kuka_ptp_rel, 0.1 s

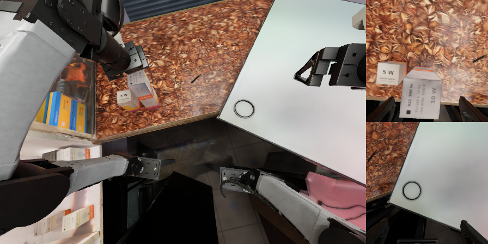R joints -13 78 99 -84 -6 -11, 276 -285 315, 46 -1 -89, -2 -100 0, 93. L joints -9 84 88 -71 -11 -32, 327 218 248, 40 13 -91, 42 -91 5, 83. Camera 65 -6 567, 28 10 -95, 12 -99 -7

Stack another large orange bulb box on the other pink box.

L: PTP_REL {A1 0.67, A2 -0.47, A3 0.44, A4 -1.63, A5 0.07, A6 -3.45}
L: GRIP(83.6)
